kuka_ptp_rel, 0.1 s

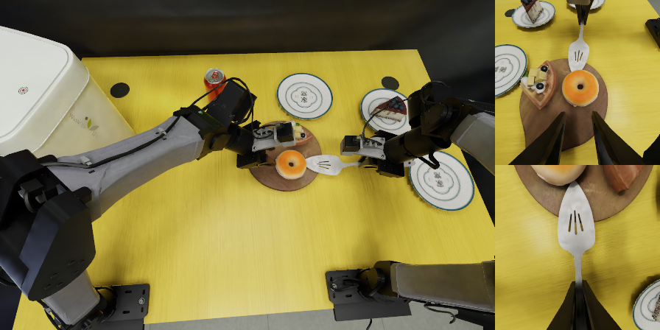R joints -14 93 64 -58 -13 -92, 288 -337 69, 8 22 -97, 98 -21 3, 11. L joints -42 119 88 -25 35 42, 315 -94 87, -5 -72 -70, -100 7 -1, 40. Camera 94 -5 612, 35 -5 -93, -6 -100 3

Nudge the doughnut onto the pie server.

R: PTP_REL {A1 -0.01, A2 0.04, A3 0.03, A4 0.01, A5 0.06, A6 0.00}
R: GRIP(0.0)
L: PTP_REL {A1 -0.01, A2 0.12, A3 -0.35, A4 0.89, A5 -0.01, A6 0.02}
L: GRIP(39.5)
